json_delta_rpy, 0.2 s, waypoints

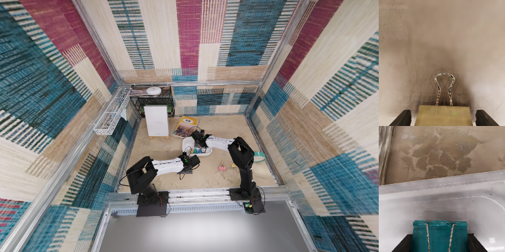R 375 -40 40, 46 0 -89, -16 -98 -8, 50. L 173 95 26, 25 6 -97, 1 -100 -6, 62. Camera -111 51 901, 63 -1 -78, -4 -100 -2

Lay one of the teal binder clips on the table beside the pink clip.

{"right": {"position": {"x": 3.5, "y": -7.8, "z": 24.8}, "rotation": {"roll": -2.5, "pitch": 3.0, "yaw": 0.5}, "grip": 0.40}, "left": {"position": {"x": -0.2, "y": 5.9, "z": 10.6}, "rotation": {"roll": 1.3, "pitch": 0.2, "yaw": 0.5}, "grip": 0.71}}
